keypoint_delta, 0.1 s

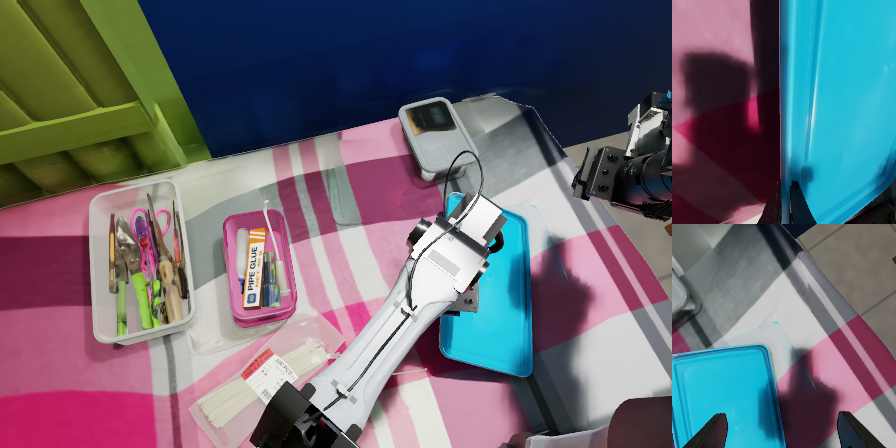R 383 540 295, 12 91 39, 95 1 -31, 70. L 174 684 166, 24 97 -3, 96 -24 -14, 7. Camera 757, 0 91 41, 100 0 0

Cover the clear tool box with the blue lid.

R500500500 L498467497514494506528494504
